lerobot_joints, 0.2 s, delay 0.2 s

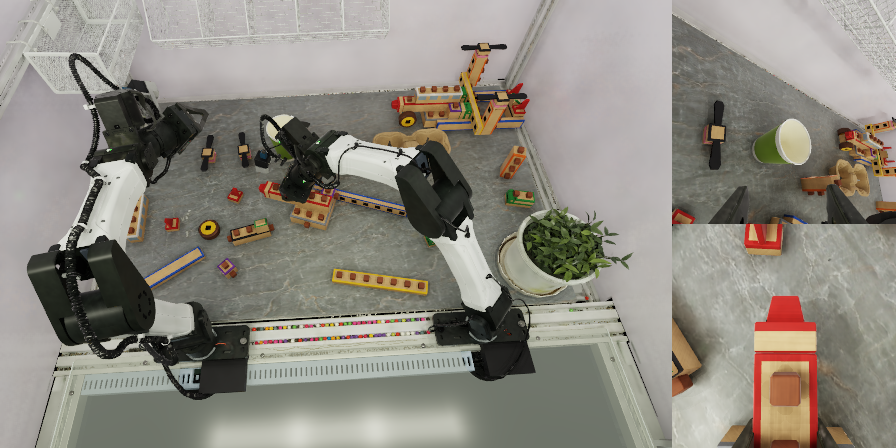R joints 46 130 103 -36 -12 -21, 352 115 61, 15 48 -86, 94 -34 -2, 31. L joints 10 79 62 -13 31 -34, 419 283 257, 81 -38 -45, 4 -73 69, 45. Camera -163 7 844, 47 -1 -88, -6 -100 -2
{"right_j1.pos": 46.0, "right_j2.pos": 130.0, "right_j3.pos": 103.3, "right_j4.pos": -35.9, "right_j5.pos": -12.2, "right_j6.pos": -20.8, "right_grip.pos": 34, "left_j1.pos": 9.7, "left_j2.pos": 78.7, "left_j3.pos": 61.6, "left_j4.pos": -13.4, "left_j5.pos": 30.8, "left_j6.pos": -33.6, "left_grip.pos": 49}

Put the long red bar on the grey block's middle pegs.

{"right_j1.pos": 46.0, "right_j2.pos": 131.0, "right_j3.pos": 102.2, "right_j4.pos": -35.3, "right_j5.pos": -12.4, "right_j6.pos": -20.8, "right_grip.pos": 0, "left_j1.pos": 9.7, "left_j2.pos": 78.7, "left_j3.pos": 61.6, "left_j4.pos": -13.4, "left_j5.pos": 30.8, "left_j6.pos": -33.6, "left_grip.pos": 50}
